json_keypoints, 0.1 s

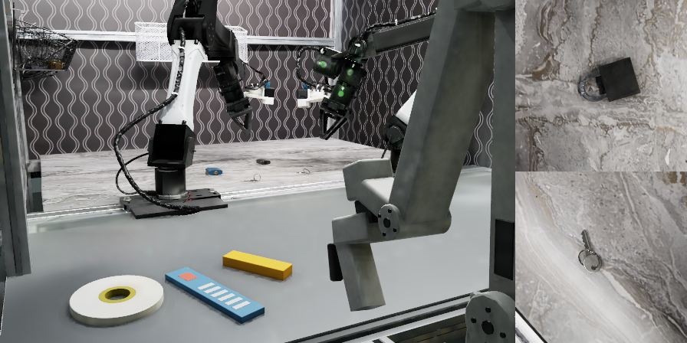R 131 -151 106, 13 37 -92, 70 -69 -18, 37. L 329 -5 109, 0 -36 -93, -96 27 -10, 59. Camera -944 541 271, 89 -41 -21, -42 -91 0
{"right": {"points": [115.5, -195.0, 216.3, 111.2, -131.3, 110.8, 150.9, -170.8, 100.6]}, "left": {"points": [329.6, 38.3, 221.0, 291.2, 5.2, 105.2, 367.2, -15.8, 113.1]}}

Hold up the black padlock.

{"right": {"points": [115.7, -195.1, 216.3, 111.8, -131.9, 110.7, 150.7, -170.6, 100.7]}, "left": {"points": [331.5, 35.1, 217.9, 292.2, 4.9, 101.8, 365.9, -20.0, 109.7]}}
